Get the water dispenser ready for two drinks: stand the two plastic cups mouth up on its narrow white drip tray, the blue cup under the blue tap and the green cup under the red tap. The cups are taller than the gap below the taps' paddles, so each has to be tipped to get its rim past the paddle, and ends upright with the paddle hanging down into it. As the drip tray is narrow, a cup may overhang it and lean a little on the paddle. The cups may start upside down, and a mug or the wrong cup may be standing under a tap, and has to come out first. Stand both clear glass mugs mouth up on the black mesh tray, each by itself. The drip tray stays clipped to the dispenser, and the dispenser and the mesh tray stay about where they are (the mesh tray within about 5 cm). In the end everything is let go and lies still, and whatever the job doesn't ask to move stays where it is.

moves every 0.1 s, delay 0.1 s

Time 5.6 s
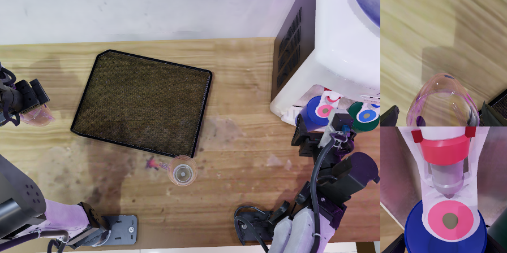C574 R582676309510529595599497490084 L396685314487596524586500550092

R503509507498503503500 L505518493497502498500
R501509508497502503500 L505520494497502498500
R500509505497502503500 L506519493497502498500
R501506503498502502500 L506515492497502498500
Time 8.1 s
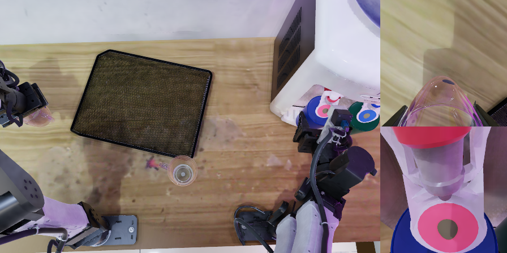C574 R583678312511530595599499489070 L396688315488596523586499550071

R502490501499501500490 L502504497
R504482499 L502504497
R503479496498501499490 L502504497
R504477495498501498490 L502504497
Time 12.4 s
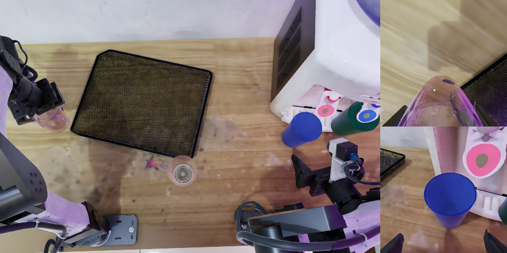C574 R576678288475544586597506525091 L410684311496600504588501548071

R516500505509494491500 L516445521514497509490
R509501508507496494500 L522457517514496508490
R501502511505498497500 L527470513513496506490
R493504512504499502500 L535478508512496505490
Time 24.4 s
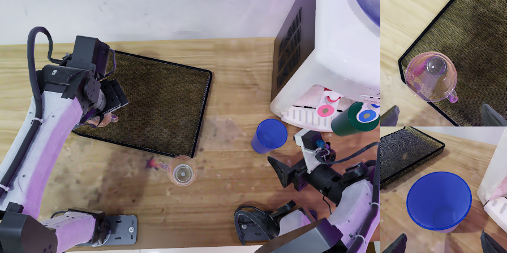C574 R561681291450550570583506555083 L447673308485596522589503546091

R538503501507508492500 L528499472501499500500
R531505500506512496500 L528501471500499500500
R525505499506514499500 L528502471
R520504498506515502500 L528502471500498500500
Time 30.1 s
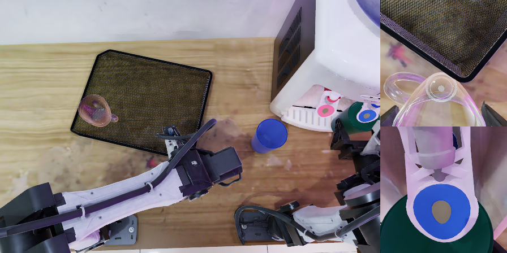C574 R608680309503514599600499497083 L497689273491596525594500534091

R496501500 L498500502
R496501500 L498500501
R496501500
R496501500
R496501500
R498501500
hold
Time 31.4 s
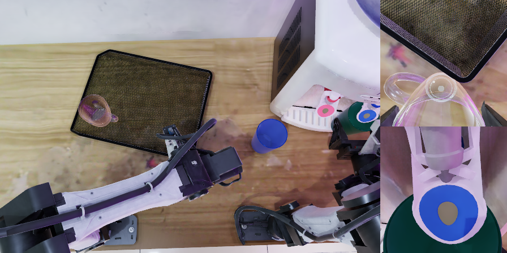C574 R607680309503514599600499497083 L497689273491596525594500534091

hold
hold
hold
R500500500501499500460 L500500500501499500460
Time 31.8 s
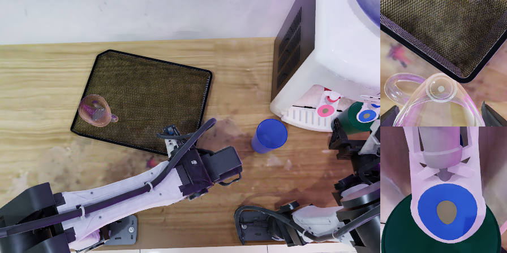C574 R607680309504515599600499496083 L496689273491596525594500534091

R500500500501499500460 L500500500501499500460
R500500499500499501460 L500500500500499500460
R499501499500499501460 L500500500500500500460
R500500500501499500460 L501500500500500500460
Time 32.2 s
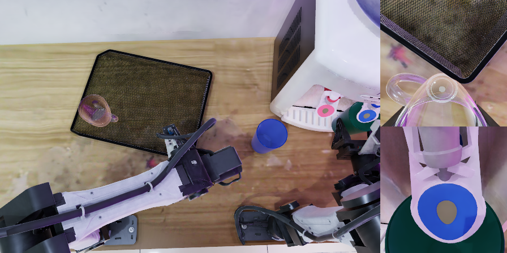C574 R607680309504515599600500496069 L496689273491596525594500534071

R504495499499499499490
R507491498498500498490
R510485497496501496490
R511484497494502494490
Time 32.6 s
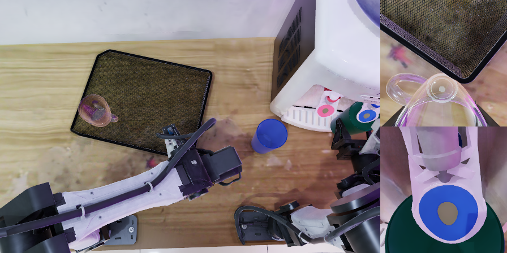C574 R606680309502518598600504497069 L496689273491596525594500534071

R512481495492501492490
R512479493491501490490
R513478490490500488490
R514479488490499487490
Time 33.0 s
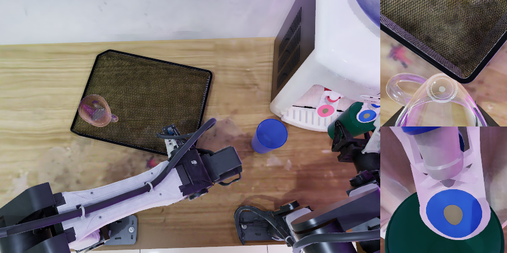C574 R604679306500532595599512496069 L496689273491596525594500534071

R515485487489499487490
R515489487489498486490
R512505489490498489490 L501489495500499499490
R510518491493498491490 L502478490499499497490
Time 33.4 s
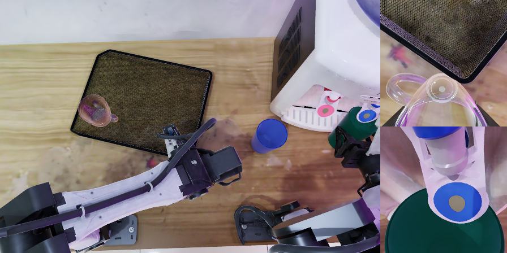C574 R603679302499546589599511496069 L496689273490596525594501534071

R506519489496499495490 L501465493498499496490
R501518486498499500490 L501455496497499495490
R499512488 L502461499498499494490
R502504488501498498490 L503475515500500493490
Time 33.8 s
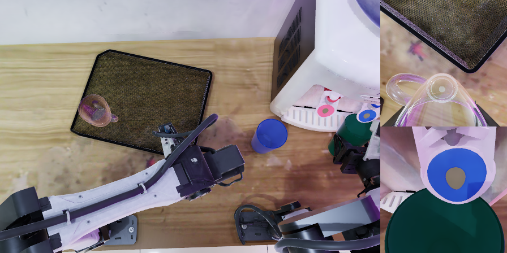C574 R604684298500552586600507496069 L494679271486597522594505535071

R504496486503498497490 L500487529501500495490
R508490484504498495490 L498491539501500497490
R511486490506498493490 L500493532501502498490
R511481491507497491490 L500499533501503499490
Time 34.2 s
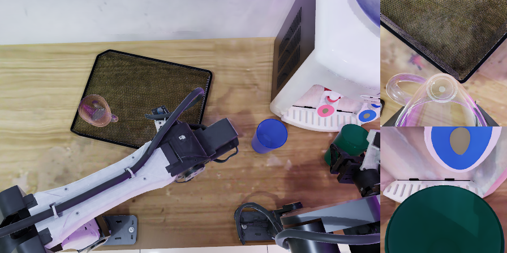C574 R602686292500554584599509495069 L493675280489597521592502539071

R506479489507498492490 L499502536501504498490
R505476487507498491490 L498503543502503498490
R508476491507498490490 L498502533501504498490
R496479497508497490490 L497510524500504499490
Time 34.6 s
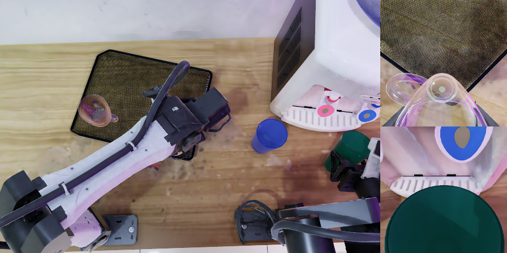C574 R601684288499553585599509495069 L491676292489597522592502540071

R482483500509497493490 L496518519500504500490
R469487501511498496490 L493527517499503500490
R477492501509499498490 L491524507497503502490
R476494503510498498490 L491523498496503502490
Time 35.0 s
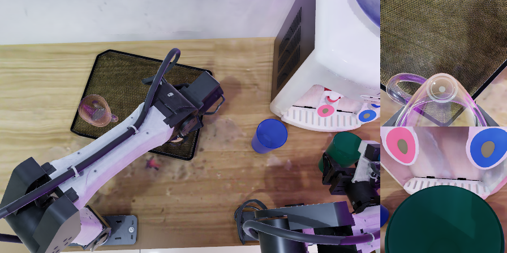C574 R593681287499550587600505498069 L490681300490597524592499539071

R475495504510497498490 L496520495498503501490
R471497504510497499490 L497519495
R479495504509497498490 L496517494
R483495504509498499490 L496516494
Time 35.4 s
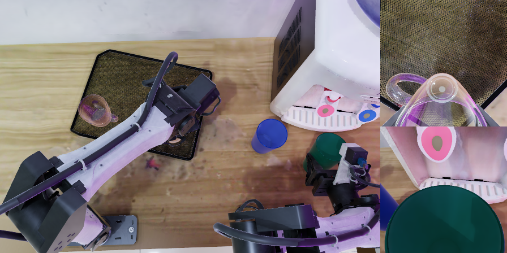C574 R584682287497546589600505501069 L489685301490597524593500538071

R486496504509498499490 L497515495
R487496504508499499490 L497515495
R493495503507499500490 L497512495
R497493503506500500490 L496510494
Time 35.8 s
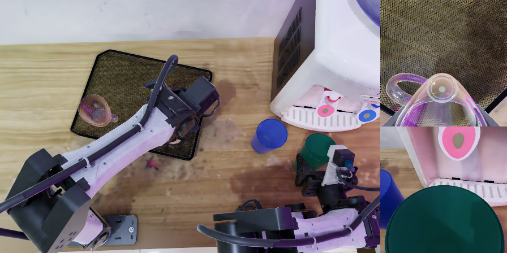C574 R579683287497543590600503502069 L489688301490597524593500537071

R500493503506500501490 L496510493497501501490
R503494503505500500490 L496510493497501501521
R505494503505501500490 L496510493497501501521
R504494502505501500490 L497508495498501501518
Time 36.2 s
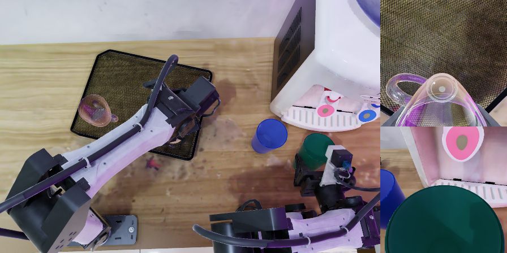C574 R579682287497543590600502503069 L489688301490597524593500537082

R503494502505501501490 L498505496
R502494503505501501490 L500501498500501500500
R502494503505500501490 L502498499501500500500
R502494503504501502490 L502498499
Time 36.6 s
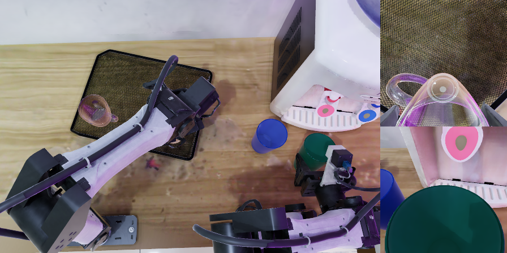C574 R579682287497543590600501503069 L489688301490597524593500537091

R502494502504501501490 L501498500
R502494502504501501490 L501498501
R502494502505500501490 L501498501
R502494502504500501490 L501498500
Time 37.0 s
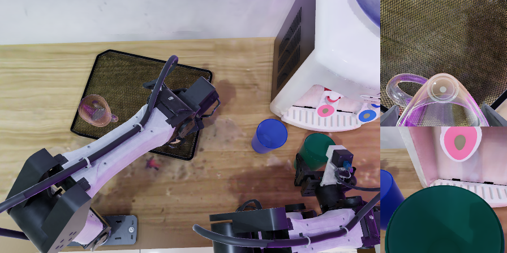C574 R579682287497543590600502502069 L489688301490597524593501537091

R502494503505500501490 L501498500
R503493503505500500490 L501498501
R502493502505501501490 L501498501
R502493502505501501490 L501498500
R502493503505500501490 L502498500
R502493503505500500490 L501498500
R502493503505500501490 L501498501
R502493502505501501490 L501498501
R502493502505501501490 L501498500
R503494506503500501490 L502498500
R504494509501499500490 L501498500
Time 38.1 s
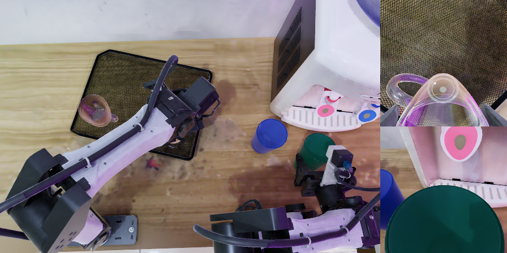C574 R579682287497543590600502502069 L489688301490597524593501537091

R504495516497499503490 L501498501
R504497520492500506490 L501498500
R503500523492501511490 L501498500
R506502524492503514490 L501498500
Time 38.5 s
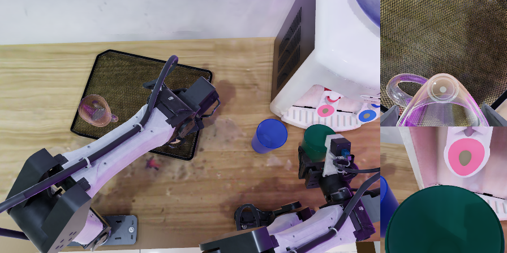C574 R580681293494545589599493510069 L489688301490597524593501537091

R508500525495503513490 L501498501
R509496527497502510490 L501498500
R507483524501500508490 L501498500
R505474520504498507490 L501498501
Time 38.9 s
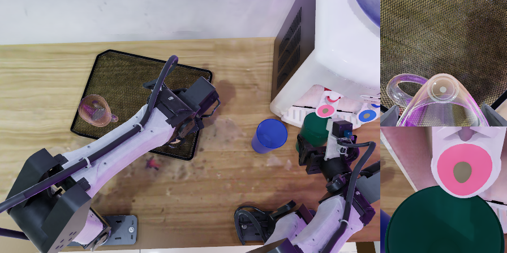C574 R581683301489550586599503511069 L489688301490596524593501537091

R507469516507498504490 L502498500
R507466515510497501490 L502498500
R502477517513495501490 L502498501
R497489519516493503490 L502498501
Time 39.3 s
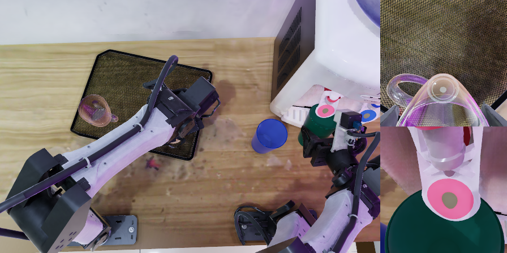C574 R582677305487546588599505512069 L489688301490596524593501537091

R492500518515493505490 L502498500
R488510514512493509490 L502498501
R490510512511494509490 L502498501
R492511509509494510490 L502499500
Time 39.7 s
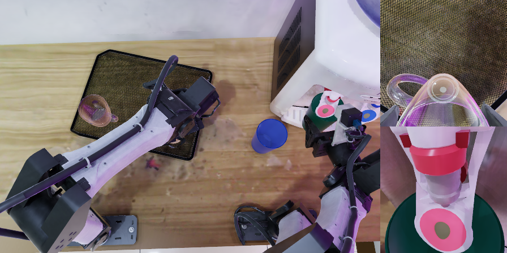C574 R584675312485528595598495517069 L489688301490596524593501537091

R491510504504495511490 L502498501
R491511502501496510490 L501498500
R492512502501497507490 L501499500
R493514502501497506490 L502498500
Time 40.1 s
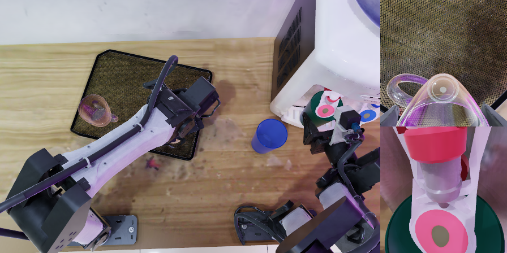C574 R583676314482519597598495519069 L489688301490596524593501537091

R493515501500497507490 L501499500
R492515501499497507490
R492514500498497507490 L501498500
R496508500498498505490
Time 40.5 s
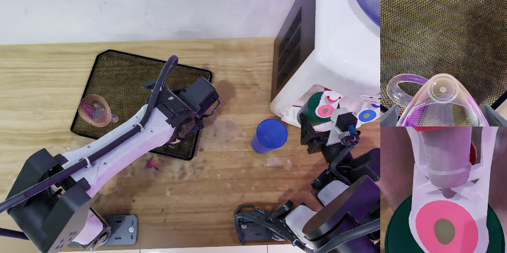C574 R582679315480516597598497521069 L489688301490596524593501537091

R500503500499500503490 L501499500
R503501501499502501490 L502498500
R503501501 L501498500
R502501501 L501498500
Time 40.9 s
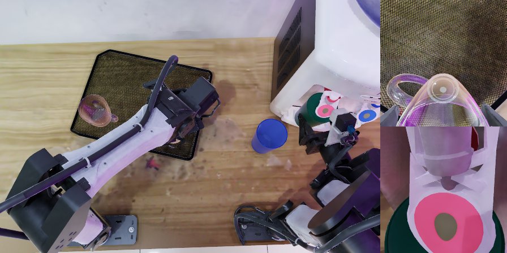C574 R582680315480517597598499520069 L489688301490596524593501537091

R502501501 L502498500
L502498500
L502498501
L502498501
L502498500
L502498500
L502498501
L502498501
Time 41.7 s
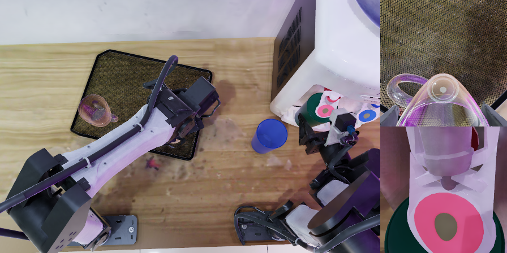C574 R582680315481517597598499520069 L489688301490596524593501537091

L502498500
L502498500
L502498501
R501500500500500500514 L502498501
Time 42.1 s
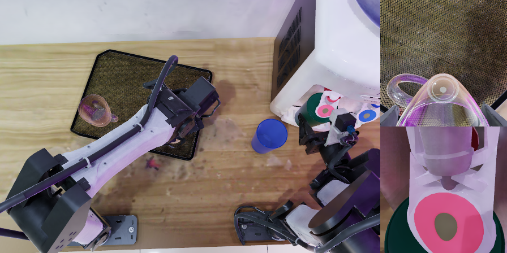C574 R582680315481517597598499520069 L489688301490596524593501537091

R501500500500500500512 L502498501
R501500500500500500510 L502498500
L502498500
L502498501
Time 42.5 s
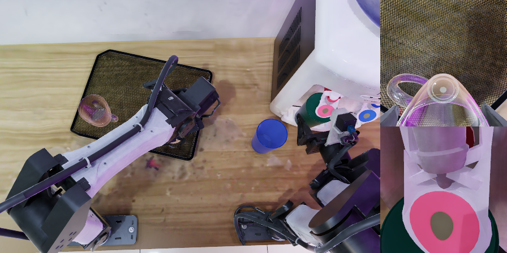C574 R582680315482517597598499519080 L489688301490596524593501538091

L502498501
R504493498500498498500 L506488494
R508488497501498496500 L510478487502500498500
R509480492502497491500 L515468481503500497500
R509479487502498490500 L516461479504499496500
R507480483502497488500 L515462483505498495500
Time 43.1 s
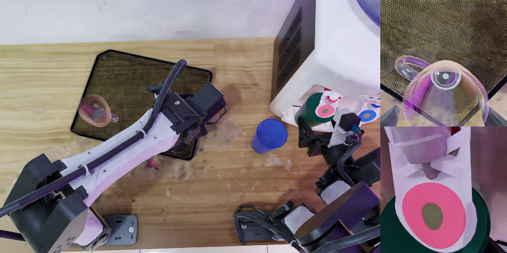C574 R583681312480523595598507518080 L491684295487597522593504536091

R508480483502497487500 L513467486504498495500
R509481482502496486500 L508478492503498496500
R509480482502496484500 L505486497503498496500
R510481481502496483512 L502492500503498497500
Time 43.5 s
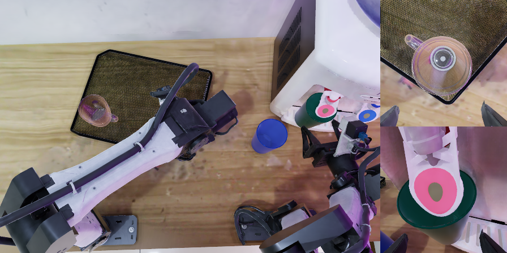C574 R584680305480531593598511517080 L494676291489597524593502536091

R511482481502495483512 L500495500502499499500
R503477487498490481506 L500495500
R494472494494485480500 L501495499
R487472489494485480500 L501495499
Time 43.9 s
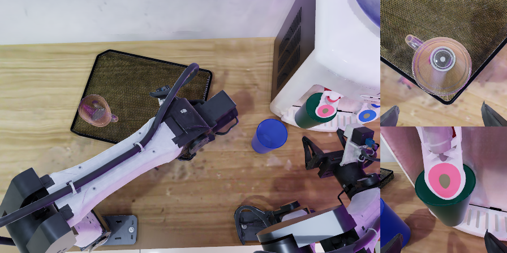C574 R583677298476538589597512520092 L494676291488596524593502537091

R482476481495487483500 L501495499
R488485484499490485500 L501495499
R485490490503489486500 L501495499
R475493493505487491500 L501495499
